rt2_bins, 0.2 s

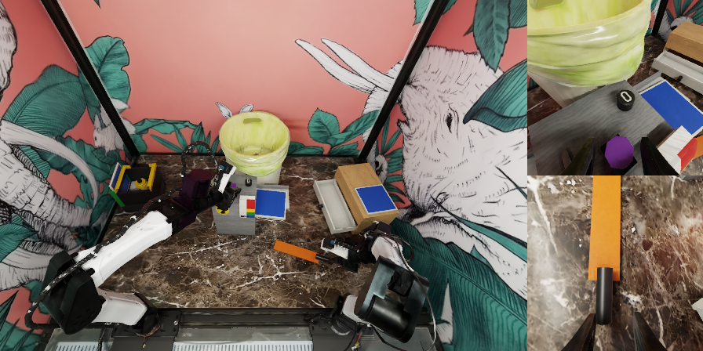R 204 -313 52, 28 50 -82, 94 -30 14, 35. L 361 46 249, 70 -54 -47, -61 -79 0, 42. Camera -122 -35 904, 63 -3 -77, -1 -100 3

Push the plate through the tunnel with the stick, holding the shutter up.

0 128 128 128 128 128 128 163 128 128 128 128 128 128 142
